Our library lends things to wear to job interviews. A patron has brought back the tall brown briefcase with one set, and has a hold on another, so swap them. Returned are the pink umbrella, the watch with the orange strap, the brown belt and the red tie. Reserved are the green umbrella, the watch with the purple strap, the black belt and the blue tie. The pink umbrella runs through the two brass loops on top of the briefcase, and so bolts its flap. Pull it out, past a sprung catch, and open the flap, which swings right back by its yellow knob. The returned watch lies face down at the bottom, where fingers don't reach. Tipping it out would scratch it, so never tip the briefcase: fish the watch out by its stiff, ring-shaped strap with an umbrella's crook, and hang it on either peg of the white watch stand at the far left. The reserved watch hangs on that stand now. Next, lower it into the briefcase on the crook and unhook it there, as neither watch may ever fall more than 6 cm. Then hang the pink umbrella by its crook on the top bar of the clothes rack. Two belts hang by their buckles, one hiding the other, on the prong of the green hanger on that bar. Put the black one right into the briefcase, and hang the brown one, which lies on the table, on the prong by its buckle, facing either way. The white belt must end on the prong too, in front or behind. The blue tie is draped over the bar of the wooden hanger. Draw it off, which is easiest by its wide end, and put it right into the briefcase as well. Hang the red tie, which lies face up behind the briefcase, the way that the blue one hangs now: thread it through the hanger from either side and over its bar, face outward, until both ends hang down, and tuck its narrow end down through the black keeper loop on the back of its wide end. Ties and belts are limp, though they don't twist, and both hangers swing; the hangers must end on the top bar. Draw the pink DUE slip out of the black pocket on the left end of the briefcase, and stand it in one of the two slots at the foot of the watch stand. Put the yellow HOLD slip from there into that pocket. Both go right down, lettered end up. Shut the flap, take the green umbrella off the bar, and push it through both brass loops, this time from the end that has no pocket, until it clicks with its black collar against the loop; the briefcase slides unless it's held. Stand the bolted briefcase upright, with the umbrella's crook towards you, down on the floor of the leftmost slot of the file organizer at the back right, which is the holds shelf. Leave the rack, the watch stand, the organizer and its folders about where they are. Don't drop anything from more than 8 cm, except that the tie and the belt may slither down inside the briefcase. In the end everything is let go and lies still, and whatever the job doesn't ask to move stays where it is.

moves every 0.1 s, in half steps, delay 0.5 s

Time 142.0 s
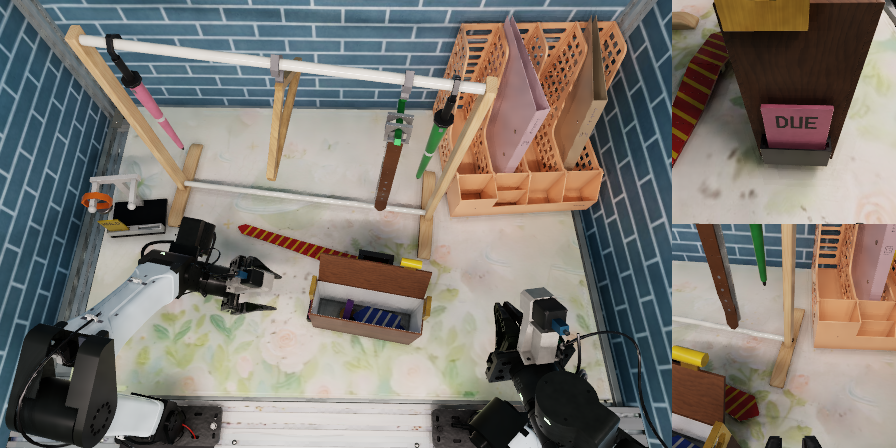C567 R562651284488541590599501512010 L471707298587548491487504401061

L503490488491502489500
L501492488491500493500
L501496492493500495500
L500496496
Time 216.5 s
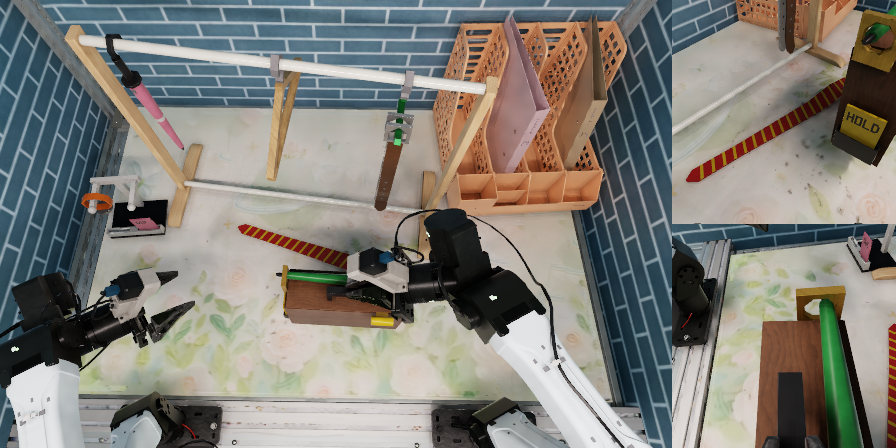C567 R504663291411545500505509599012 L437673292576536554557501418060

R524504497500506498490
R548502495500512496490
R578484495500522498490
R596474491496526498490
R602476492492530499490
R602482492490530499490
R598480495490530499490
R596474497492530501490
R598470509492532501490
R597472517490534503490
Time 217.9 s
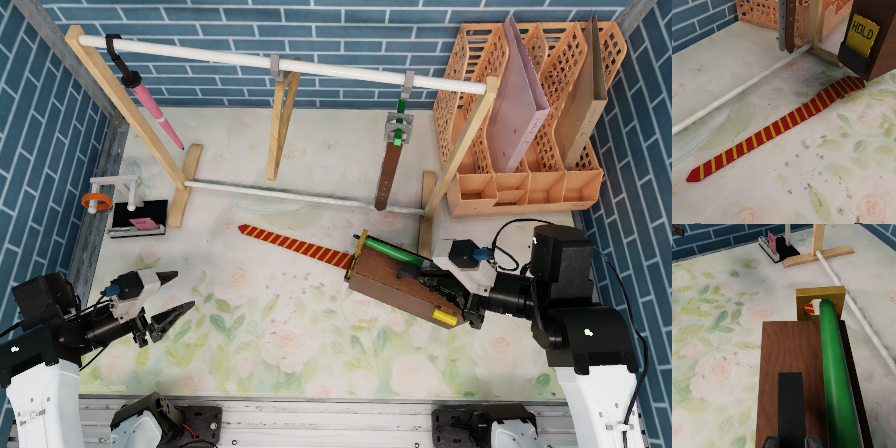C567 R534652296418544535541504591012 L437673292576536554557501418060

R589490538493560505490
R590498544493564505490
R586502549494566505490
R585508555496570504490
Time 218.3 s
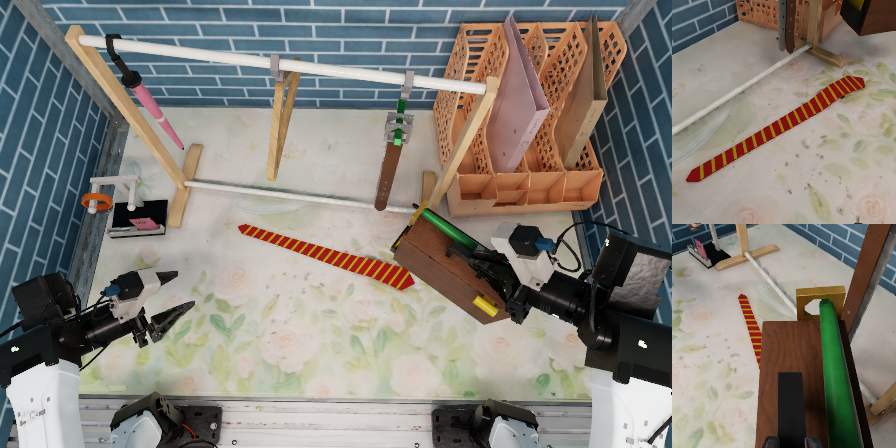C567 R555646302433544559566501575012 L437673292576536554557501418060

R586512565497572506490
R591508574498576504490
R581506595500570502490
R575506614502566500490
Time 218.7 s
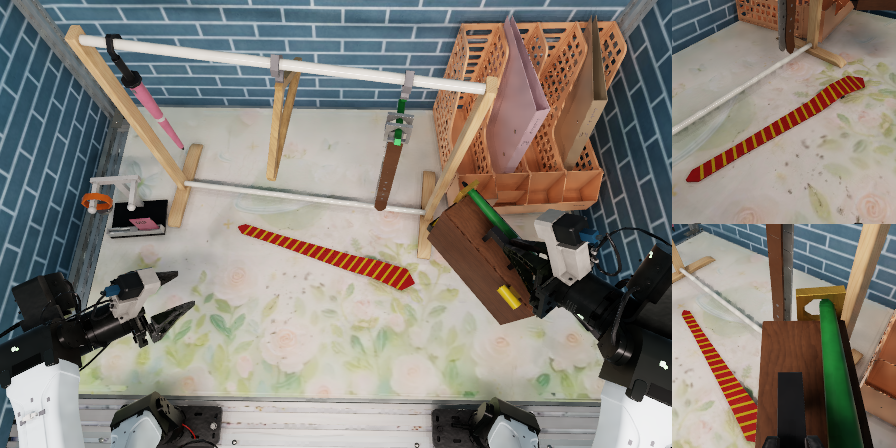C567 R565643305448543574582502557012 L437673292576536554557501418060

R559500628506556497490
R547492630509548495490
R536480625513540494490
R528464622519536492490
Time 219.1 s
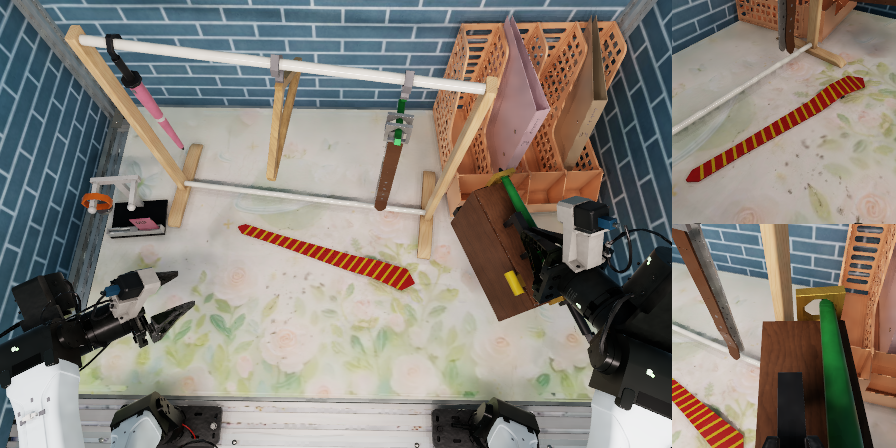C567 R573644311469544584595508531012 L437673292576536554557501418060

R528452618523532491490
R529446615525528491490
R535448611525526491490
R535452609523524489490
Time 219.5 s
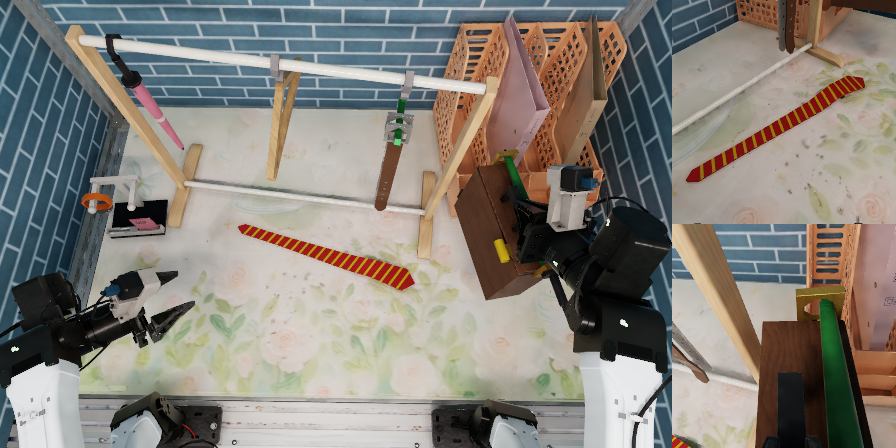C567 R574651326480550584598511516012 L437673292576536554557501418060

R534458607521522490490
R530460607521520490490
R532460601521520492490
R531460595521520492490
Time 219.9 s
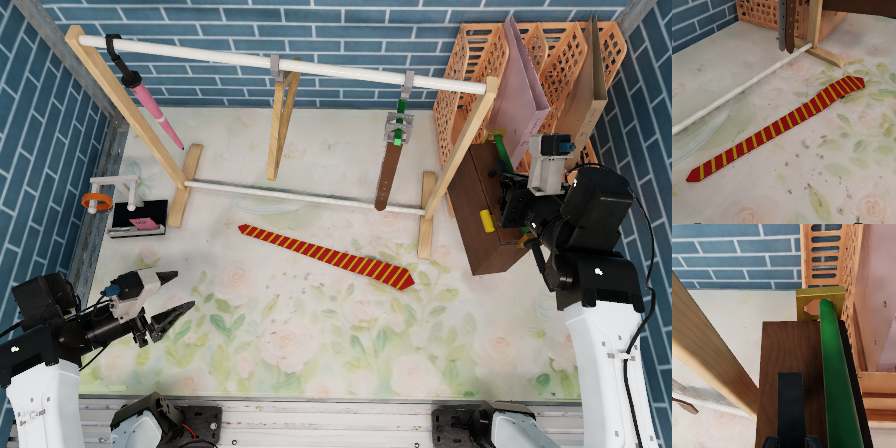C567 R572653342484551584599512512012 L437673292576536554557501418060

R532458583521520492490
R533460577521520492490
R534468565517520490490
R534474554513518490490
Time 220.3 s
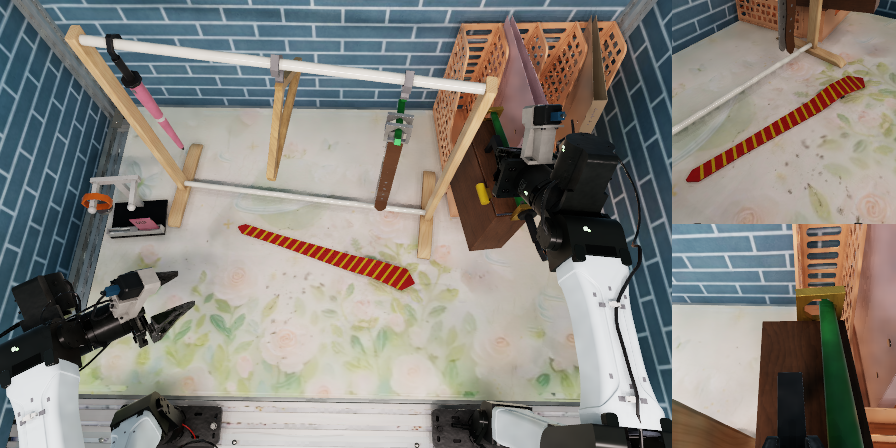C567 R572654353484552584599511511012 L437673292576536554557501418060

R533470543515518490490
R532468533515518490490
R531468527515518490490
R531468527515518490490
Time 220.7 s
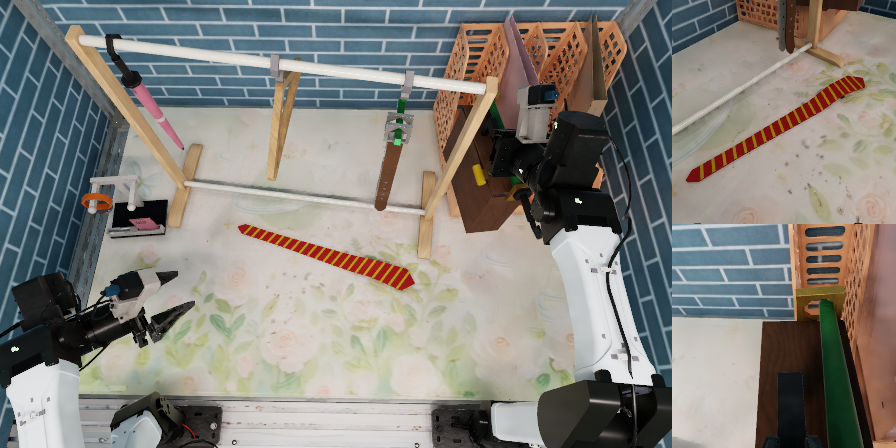C567 R572655362484552584599512512012 L437673292576536554557501418060

R531468527515518490490
R531468527515518490490
R529468527515518490490
R527470523513516492490
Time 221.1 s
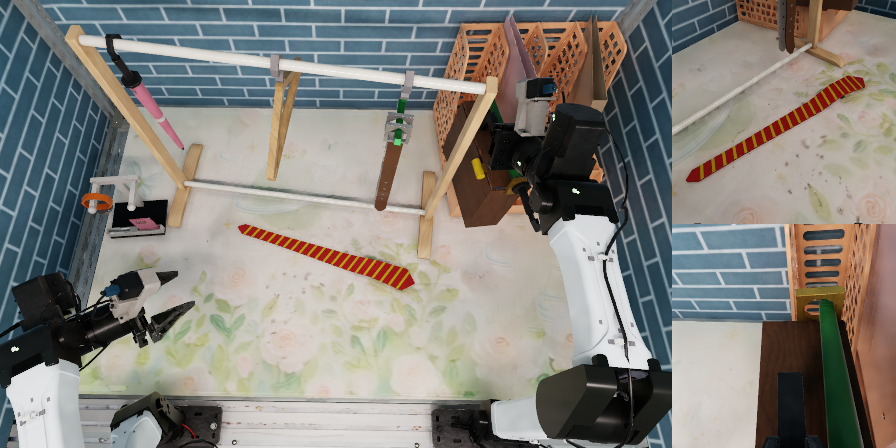C567 R572655365484552584599512511012 L437673292576536554557501418060

R520474516511512495490
R515482510508508497490
R509490505506506497490
R504492504
R500492504
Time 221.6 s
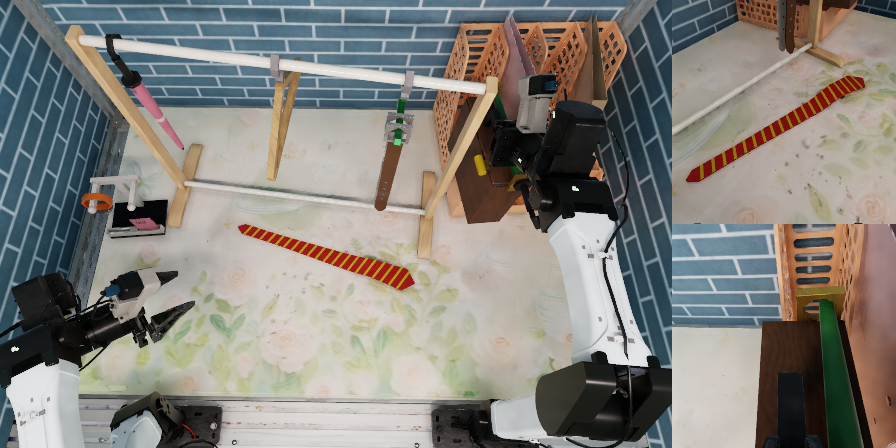C567 R574654367488550586599510508012 L437673292576536554557501418060

R498492504
R496492504
R498492504
R498492504
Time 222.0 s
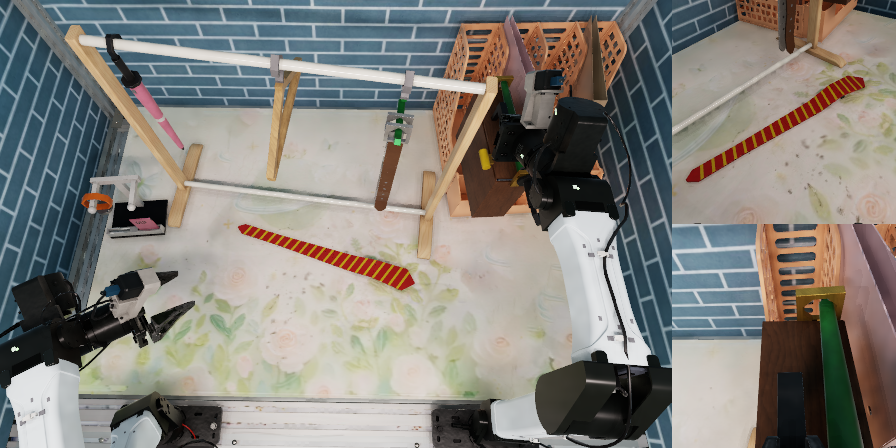C567 R576652368493548587600508504012 L437673292576536554557501418060

R500492504
R500492504
R500492504
R500492504
R496478502508498501490
R494464501512498501490
R494472503510498501490
R496478504508498501490
R496478504508500501490
R498478504508500501490
R498478504508500501490
R498478504508498499490
R498478504508498499490
R498478504508498499490
R498478504508498499490
R498478504508498499490
R498478504508498499490
R498480504508498499490
R498480504508500499490
R498484504506500499490
R500484504506500499490
R500484504506500499490
R500488502
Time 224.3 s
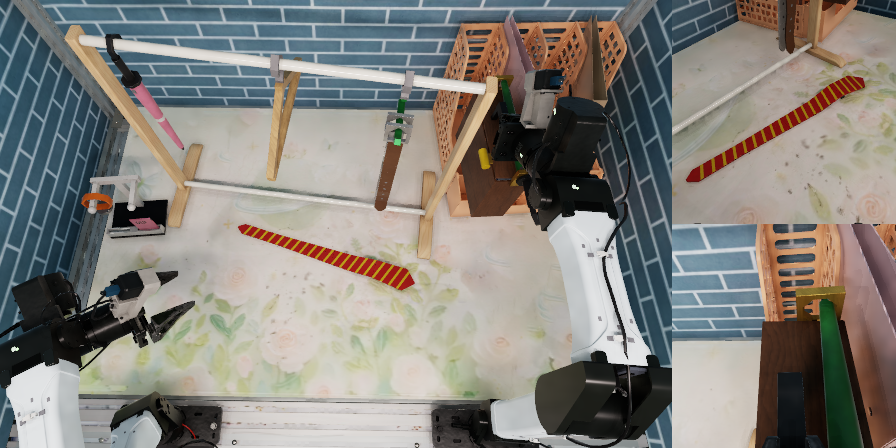C567 R576652368493548587600508504012 L437673292576536554557501418060

R500490502
R500490502
R500492502
R500492502
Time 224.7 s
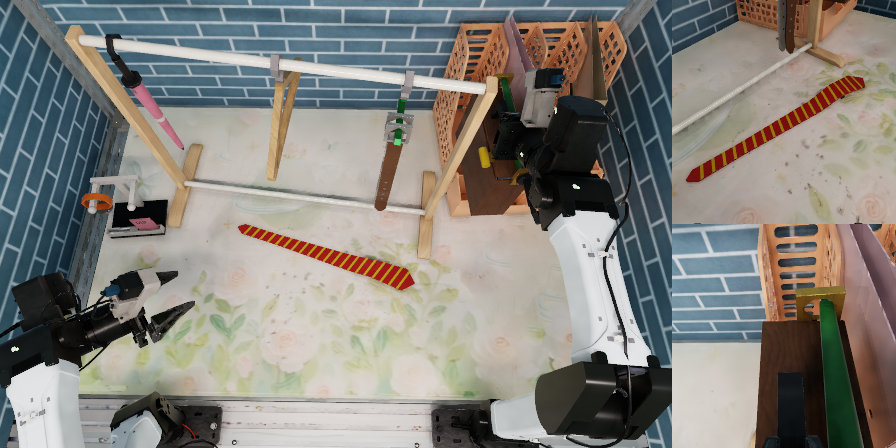C567 R576651368493547588600508504012 L437673292576536554557501418060

R500492502
R500492502
R500490502
R500490502
R500492502
R500492502
R501498508502500500490
R500506514500500500490
R501506522
R501506530
R502506538
R503516544
R503528544494500501490
R503534544492500501490
R503534542492500501490
R503532540492500501490
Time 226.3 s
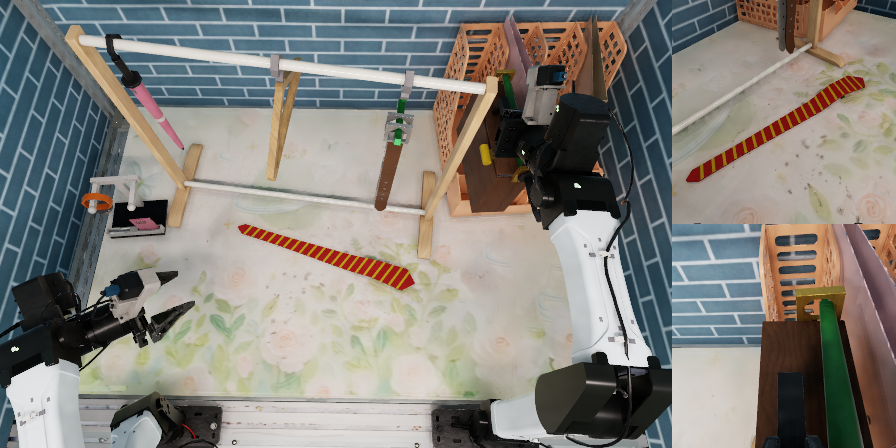C567 R576648369493546589600508504012 L437673292576536554557501418060

R502522536494500501490
R502514534498500500490
R503516528
R502522522
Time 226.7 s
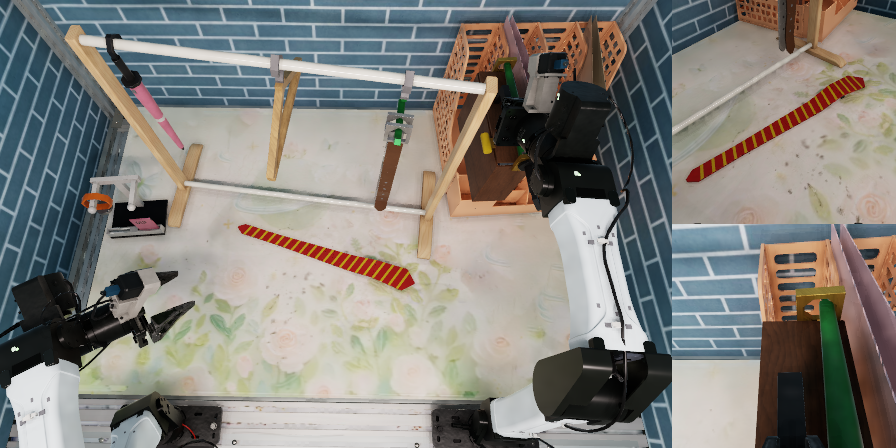C567 R576647374493544589600507504012 L437673292576536554557501418060

R502526520
R502528520
R502528520
R502528520
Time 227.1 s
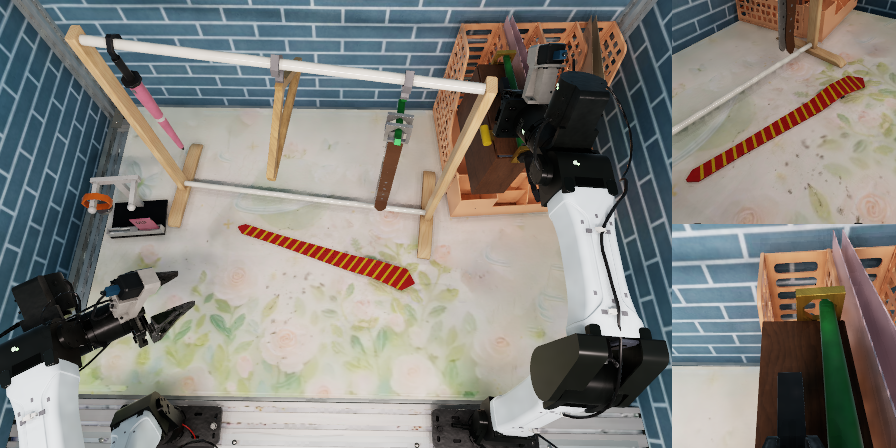C567 R576646377492544590600507505012 L437673292576536554557501418060

R502526516
R503518510
R502504504
R502492500
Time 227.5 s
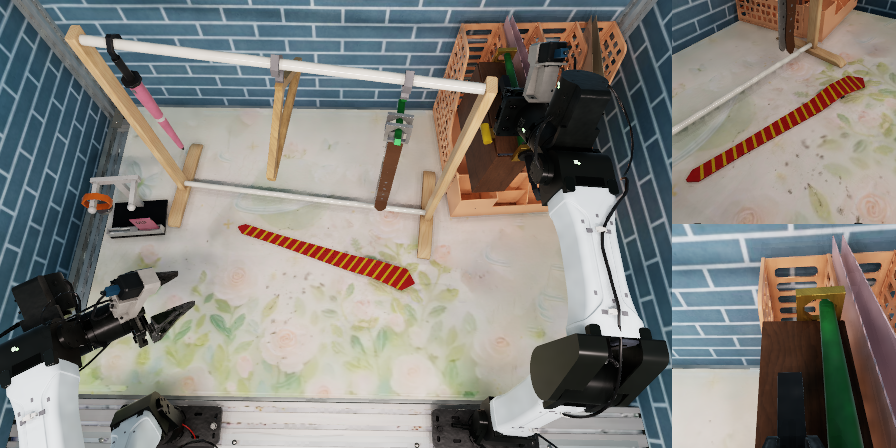C567 R576646377492543590600507505012 L437673292576536554557501418060

R502490500
R502490500
R502490500
R502492500
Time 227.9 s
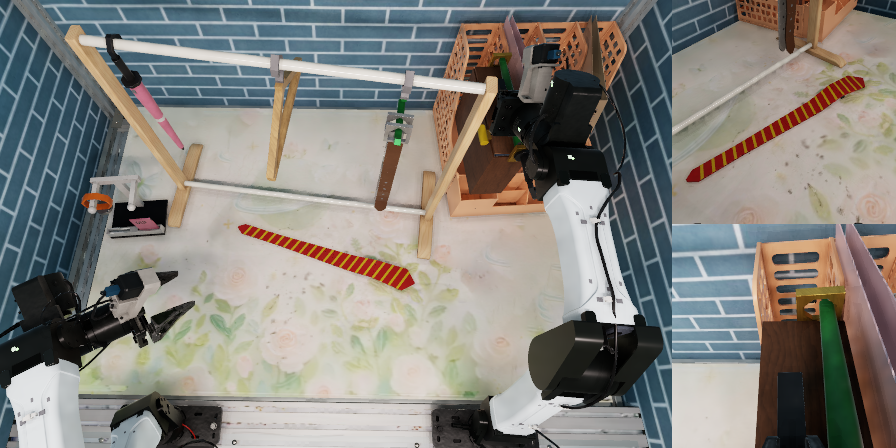C567 R576650379492546588600508505012 L437673292576536554557501418060

R502494498
R500494498
R500494498
R500494498
R499498510500502500490
